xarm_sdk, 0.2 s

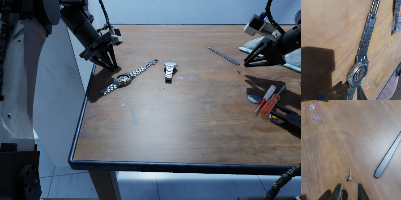R 431 -273 44, 25 65 -72, 93 -36 -1, 23. L 414 142 34, -28 -58 -76, -32 -69 65, 13. Camera -107 37 377, 74 -1 -67, -1 -100 1
right.set_servo_cartesian([430.8, -273.1, 43.7, -179.2, -43.8, 68.1])
right.set_gripper_position(206)
left.set_servo_cartesian([413.7, 142.4, 33.8, 139.7, 0.5, -24.9])
left.set_gripper_position(118)

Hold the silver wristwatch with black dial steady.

right.set_servo_cartesian([430.6, -272.9, 42.8, -179.0, -43.9, 67.9])
right.set_gripper_position(212)
left.set_servo_cartesian([413.8, 142.3, 34.0, 139.7, 0.5, -24.9])
